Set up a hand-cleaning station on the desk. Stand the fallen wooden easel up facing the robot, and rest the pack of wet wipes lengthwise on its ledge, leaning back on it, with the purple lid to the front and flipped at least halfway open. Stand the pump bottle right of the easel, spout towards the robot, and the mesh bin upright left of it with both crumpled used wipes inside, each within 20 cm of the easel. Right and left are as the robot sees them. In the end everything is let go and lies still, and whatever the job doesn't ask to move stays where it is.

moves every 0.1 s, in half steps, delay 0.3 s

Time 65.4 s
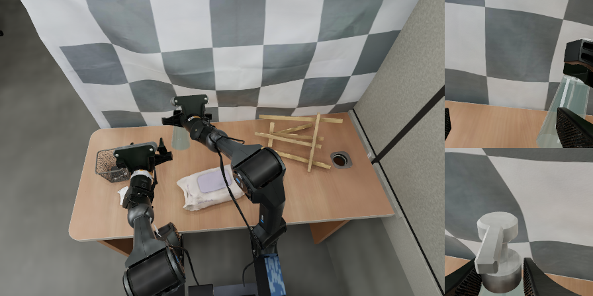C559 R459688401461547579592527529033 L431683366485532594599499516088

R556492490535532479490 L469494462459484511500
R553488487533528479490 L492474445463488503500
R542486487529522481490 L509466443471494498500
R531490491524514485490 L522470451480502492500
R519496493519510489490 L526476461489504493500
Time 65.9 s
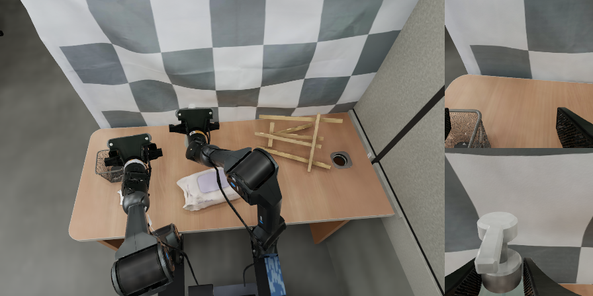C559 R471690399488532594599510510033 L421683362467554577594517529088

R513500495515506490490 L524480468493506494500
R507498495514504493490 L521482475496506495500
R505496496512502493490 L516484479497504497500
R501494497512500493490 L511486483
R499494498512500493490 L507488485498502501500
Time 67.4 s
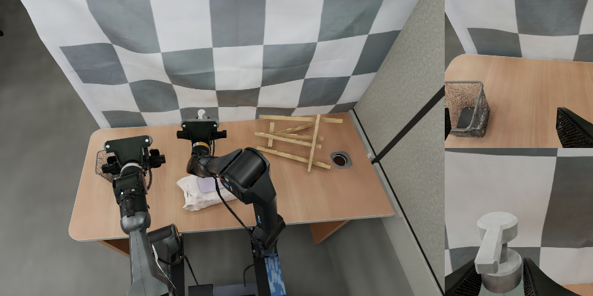C559 R477692396499523597600502500033 L429675351474562574596512523088

R498496501
hold
hold
hold
hold
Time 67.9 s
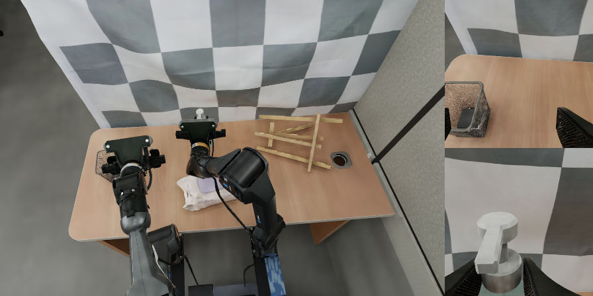C559 R476691397498520598600500502033 L429675351474562574596512523088

R500506500
R500512500
R500514500
R500516500
R500516500
R500514500
R500514500
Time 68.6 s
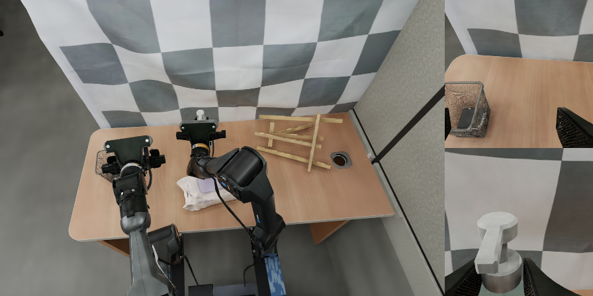C559 R477693396499520598600500501033 L429675351474562574596512523088

R500514500
R500510500
R499516498
R499522498
R499522498
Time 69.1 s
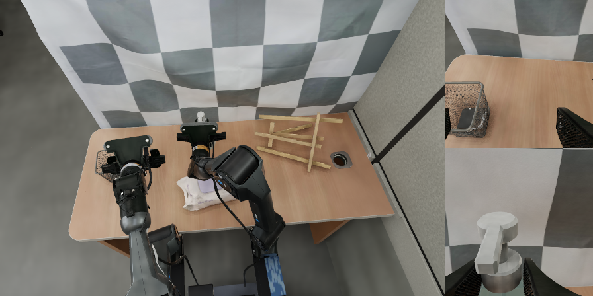C559 R477695397499519598600501501033 L429675351474562574596512523088

R499528498
R499534496494498496490
R499534496492498496490
R500534496492498496490
R500534494490498495490
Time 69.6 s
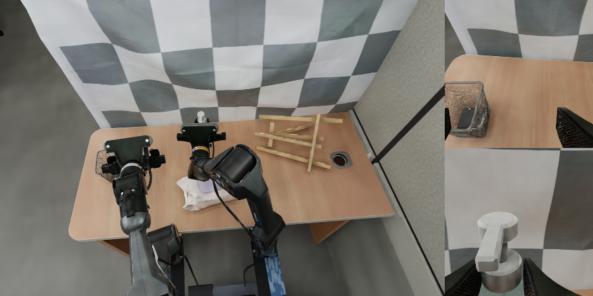C559 R477695397499516599600502501033 L429675351474562574596512523088

R500534494490498495490
R500534494488498496490
R500534494488498496490
R500532494490498495490
R500500500500500500490
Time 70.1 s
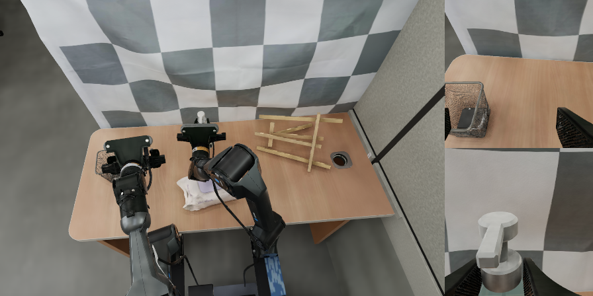C559 R477695397499514599600502501033 L429675351474562574596512523088

R500500500
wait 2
R500504500497500499527
R500504500497500499527
R500504500499500498524
R500494500502500499505
R500490500
R500488500
R501490502
R501490502
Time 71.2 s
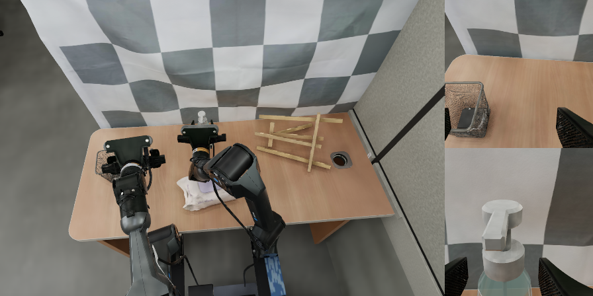C559 R477697397499516599600501501059 L429675351474562574596512523088

R501490502
R501492502
R501492502
R500492500
R500494500
R500494500
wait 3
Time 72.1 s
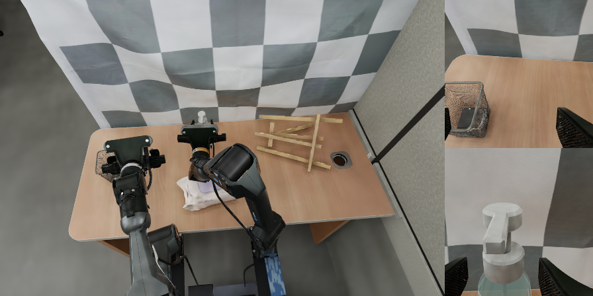C559 R477696397499515599600500501059 L429675351474562574596512523088

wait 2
R500498483 L494512500493496494500
R500496466498500501500 L487524500488490490500
R504496443496498501500 L475548495479484484493
R513498427492498501500 L466574489469480480493
R515500437492498501500 L470572488472484481500
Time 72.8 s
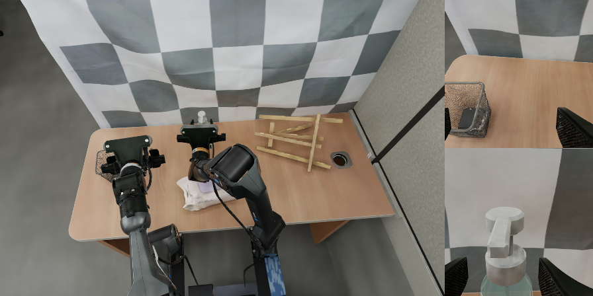C559 R476695395498515599600501502059 L428674351473562574596513524088

R527500441485492501500 L474576482470484481500
R536502442480486503500 L475582477468484482500
R537506446477484502500 L476584475470484481500
R535512451475480501500 L473590467467484480492
R533512456473476502500 L473592461467484480492
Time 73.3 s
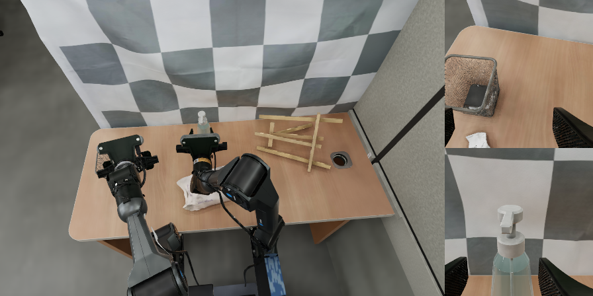C559 R479691382492519598600503507059 L421685349472575559594508534082

R530514461475476501500 L478586463469486480500
R528506462474472499500 L479586461468484478500
R531498463476470498500 L479590461469482475500
R526496467478472498500 L482580462472484476500
R534486472481476490500 L478578470476482477490
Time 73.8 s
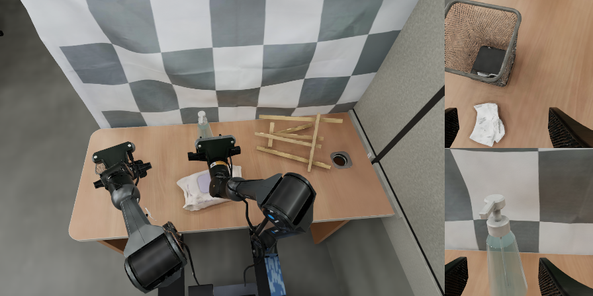C559 R486690374478532592598509520059 L414700344474588540590507543075

R544474480485478482500 L472574481479480478490
R549460484489480481500 L466572489481478477495
R555456486488486479500 L475546496488484485500
R560458484488494479500 L487524499495490491500
R568464483486500475500 L497510499499494496500
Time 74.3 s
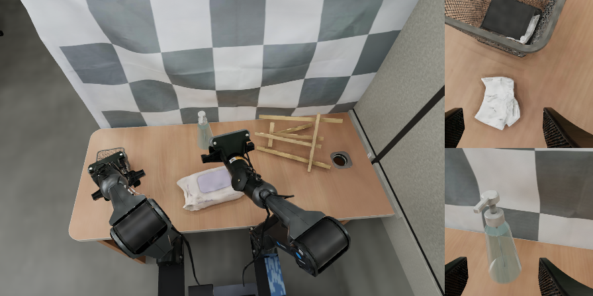C559 R495683370467542585594506534059 L408714339483596521585503553065

R578472480485508471500 L501508497
R578478475486512473500 L504508499
R571484474487514477500 L504508499
R552492480489510483500 L503508497
R541500478489510487500 L503506497
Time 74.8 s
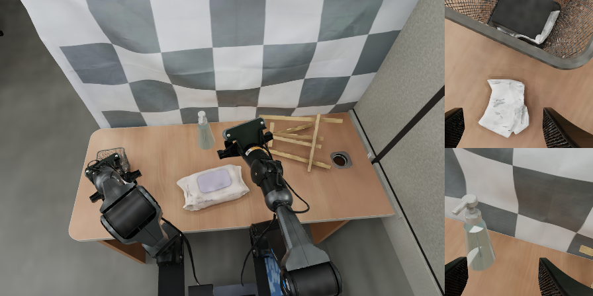C559 R509674367474550582594492534059 L406716339485597519583502556065

R533504475490510491500 L504504499
R531504474493510492500 L504504499
R528504477493510494500 L504502499
R523504481493510494500
R520506484494508496500
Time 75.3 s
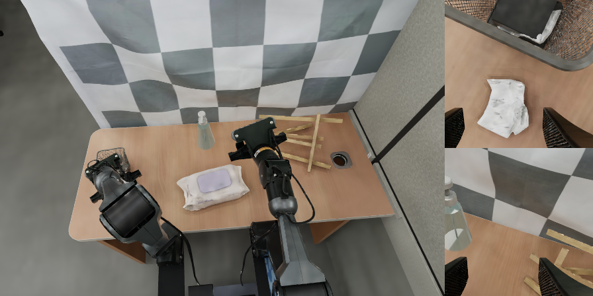C559 R518672363485556582594483529059 L406717339485597519582502557065

R520506484494508496500
R516506486494506496500
R515506484492506496500
R512506487493506498500
R507506491494504500500
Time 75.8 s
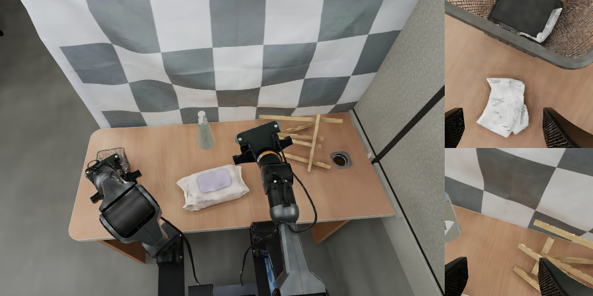C559 R522672360491557582594478525059 L406717338485597519582501557065

R505504496
R503502497
R503502497
hold
hold
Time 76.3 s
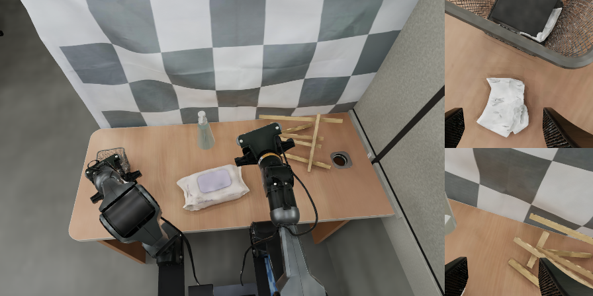C559 R523672358494558581594477524059 L406717338485597519582501557065

hold
hold
hold
hold
L498506501503502501500
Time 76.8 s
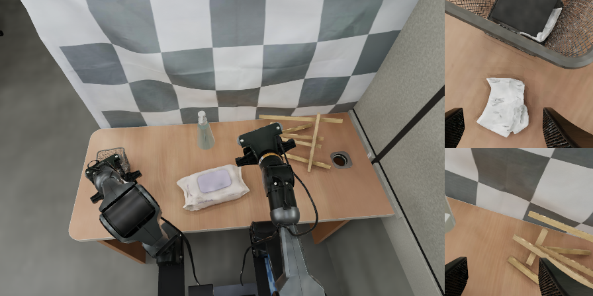C559 R524672358494559580595478523059 L406717338485597519582501557065

L495510504505502502500
L494512507506502504500
L491514510507502506500
L491516510508504505500
L492516507507504506500
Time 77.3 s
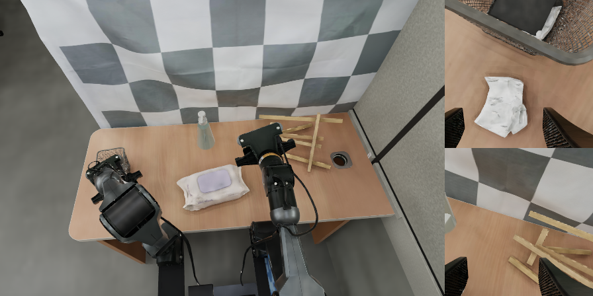C559 R524672358494559580595478523059 L406718339485597520582501557065

L492516507507504506500
L490516508507504506500
L490514508507502506500
L490514508507504506500
L490516508507504506500
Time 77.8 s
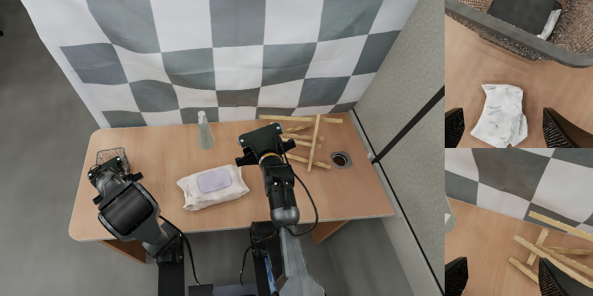C559 R524672358494559580595478523059 L406721340483595525583500556065

L490516508507504506500
L492516507507502506500
L493516505504502505500
L493514503
L494516502
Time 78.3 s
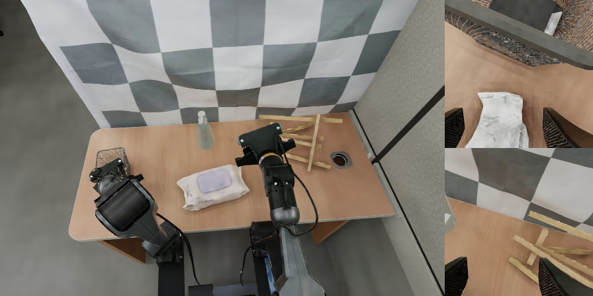C559 R524672358494559580595478523059 L405724341481594530584500555065

L494518502
L496516501
L496514501
L496516500
L496514500
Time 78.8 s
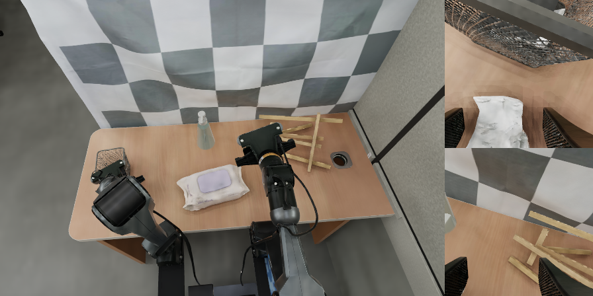C559 R524672358494559580595478523059 L405727341480593531584500555065

L500500500500500500500
L500500500500500500500
hold
hold
L502502499498502501494
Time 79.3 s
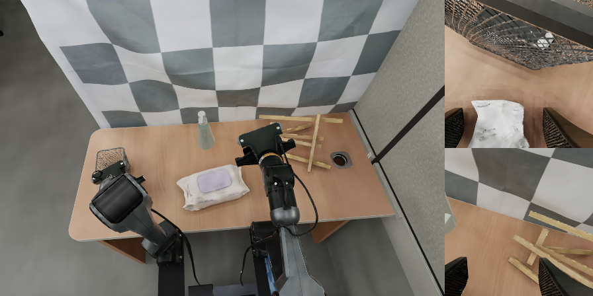C559 R524672358494559580595478523059 L404728342479593532583500555065

L502502499498502501494
L501502497500502500488
L499502498500502500488
L502502499498502501488
L502500499500500500488
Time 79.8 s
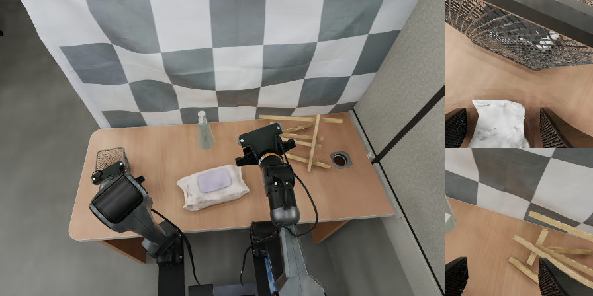C559 R524672358494559580595478523059 L404728342479593531583500556056

L500500500499498498488
L500500500500500500488
L502500499499500498488
L500500500500502500488
L500500500500502500488
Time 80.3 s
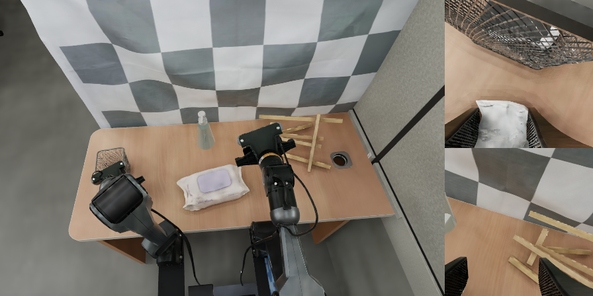C559 R524672358494559580595478523059 L404728342479593531584500555038

L500500500500500500494
L503500501499500498494
L500500500499500498494
L500500500500500500504
hold
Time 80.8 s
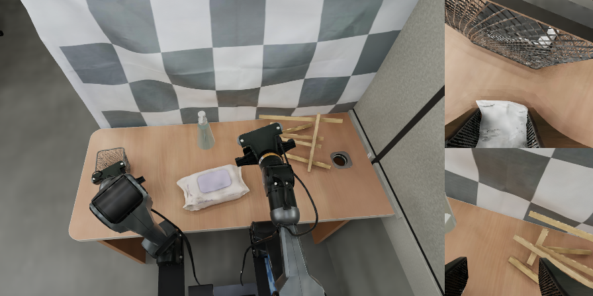C559 R524672358494559580595478523059 L404728342479593531584500554037

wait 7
L500484500
L500468500
L524444489497508503500
L542424480496516508500
L567414469493526509500
L585414458488532509500
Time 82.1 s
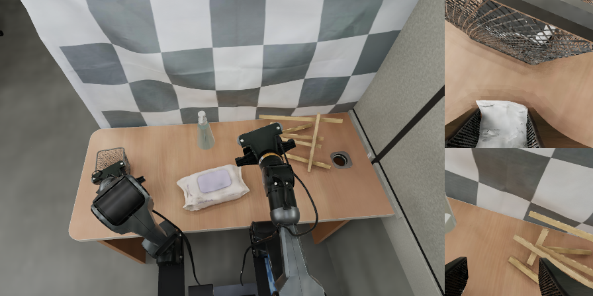C559 R524672358494559580595478523059 L407724340481594530585500552037

L565404486492528496500
L539390520497518486500
L502386568505514479500
L482392594509512478500
L466428594506514481500
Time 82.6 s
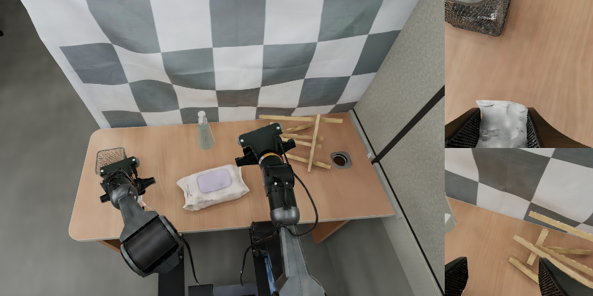C559 R524672358494559580595478523059 L418708336487596526593503538037

L456456582500514487500
L451470574499514492500
L464480552500510496500
L459492545494510502500
L457502539489512506500
